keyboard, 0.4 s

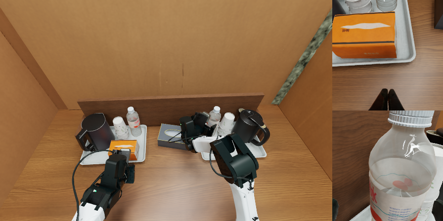R 215 683 559, 70 16 69, 71 -7 -71, 87. L -186 671 304, -2 70 72, 100 4 -2, 0. Camera 820, -1 73 69, 100 2 0

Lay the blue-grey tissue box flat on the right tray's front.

R> a21 r4 s20 k3 q13 j1 L> d9 f10 w54 e5 j4
